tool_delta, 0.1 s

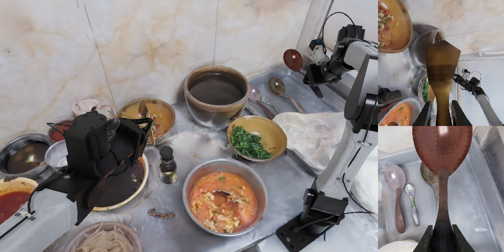R 423 562 730, -13 81 57, 97 -1 23, 25. L -101 458 418, 44 28 85, 28 -95 17, 27. Camera 710, 0 74 67, 100 0 0

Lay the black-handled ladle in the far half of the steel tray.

R499525540501498500475 L472492519494498490473
